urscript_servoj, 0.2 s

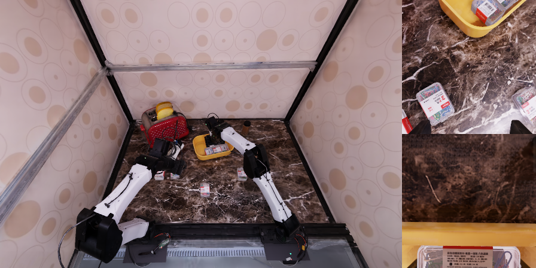R joints 32 150 137 -55 6 16, 513 -16 26, 38 9 -92, 24 -97 0, 68. L joints -20 69 54 -41 12 6, 281 172 161, 45 -38 -81, -50 -86 12, 71. Camera -140 57 880, 65 0 -76, 0 -100 -1
servoj([0.5508, 2.6178, 2.3853, -0.9558, 0.1100, 0.2836]) # right
rq_move(71) # right
servoj([-0.3418, 1.2007, 0.9407, -0.7155, 0.2118, 0.1033]) # left
rq_move(63) # left

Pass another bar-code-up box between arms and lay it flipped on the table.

servoj([0.5516, 2.5686, 2.3617, -0.9538, 0.1122, 0.2833]) # right
rq_move(183) # right
servoj([-0.3347, 1.2007, 0.9347, -0.6994, 0.2364, 0.1154]) # left
rq_move(59) # left
